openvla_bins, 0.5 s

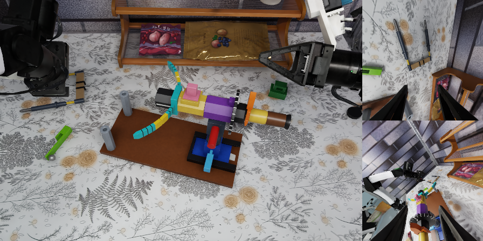R 149 -107 494, -95 -20 24, 28 -23 93, 60. L -267 -100 639, -13 1 99, -1 -100 1, 60. Camera 590, 1 -59 -81

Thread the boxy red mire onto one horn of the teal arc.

139 150 128 135 122 130 160 83 140 122 94 67 132 163
